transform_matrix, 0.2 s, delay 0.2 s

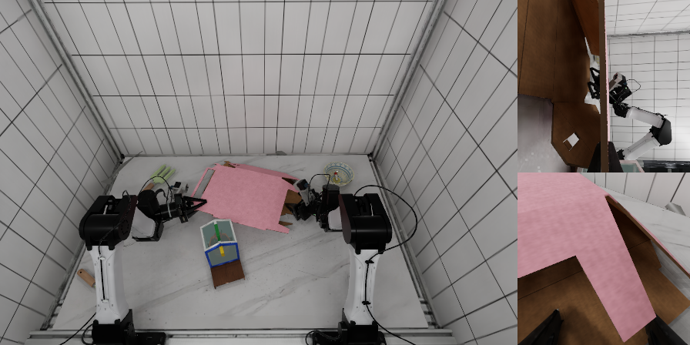R 492 -197 15, 65 62 -43, 69 -72 1, 73. L 432 146 85, 31 -95 -6, -1 -6 100, 3. Camera -130 -64 898, 66 1 -75, 0 -100 -1
right matrix: 0.311 0.689 0.654 0.492 0.304 -0.724 0.619 -0.197 0.901 0.007 -0.435 0.015; gripper: 0.073
left matrix: 0.952 -0.008 0.307 0.432 0.306 -0.063 -0.950 0.146 0.027 0.998 -0.058 0.085; gripper: 0.003

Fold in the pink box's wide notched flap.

right matrix: 0.328 0.680 0.656 0.490 0.309 -0.733 0.606 -0.198 0.893 0.004 -0.450 -0.004; gripper: 0.074
left matrix: 0.952 -0.008 0.307 0.432 0.306 -0.063 -0.950 0.146 0.027 0.998 -0.058 0.086; gripper: 0.000
